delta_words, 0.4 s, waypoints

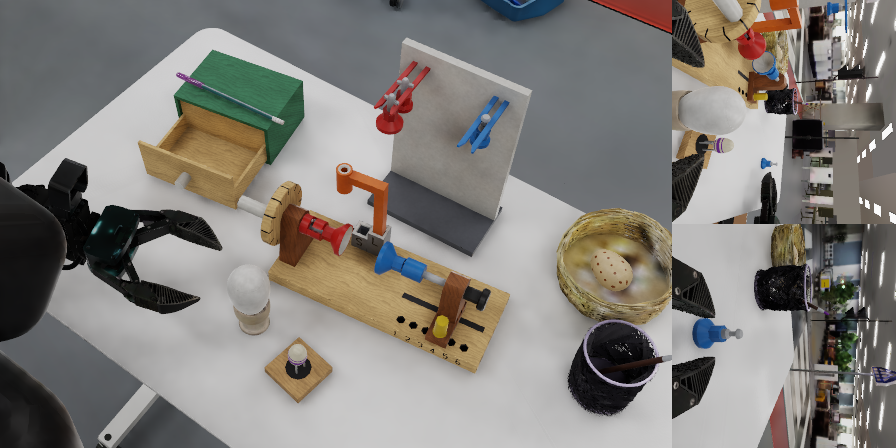R 202 931 231, 84 14 52, 52 0 -85, 38. L -156 864 543, 95 14 -28, -28 0 -96, 77. Camera 967, 0 81 59, 100 0 0

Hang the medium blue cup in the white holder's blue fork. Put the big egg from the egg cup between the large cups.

R right 12 down 9 away 12 tipaway 0 open 1 L right 22 down 9 near 7 tipaway 0 open 1
